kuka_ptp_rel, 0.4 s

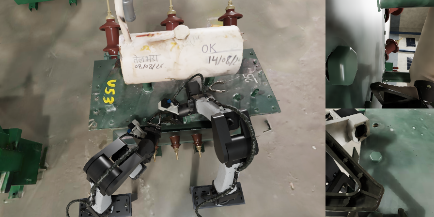R joints 8 115 66 -29 -61 -70, 344 -35 12, -3 88 -48, 99 -3 -11, 40. L joints -46 118 24 84 -22 -95, 334 -17 18, 91 -38 -16, 15 -5 99, 77. Camera 58 -22 803, 38 -2 -92, -10 -100 -1

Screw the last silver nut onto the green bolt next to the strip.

R: PTP_REL {A1 -0.09, A2 0.00, A3 -0.04, A4 0.01, A5 -0.06, A6 -0.23}
R: GRIP(0.0)
L: PTP_REL {A1 0.00, A2 -0.35, A3 -0.02, A4 -0.33, A5 0.00, A6 0.00}
L: GRIP(75.9)
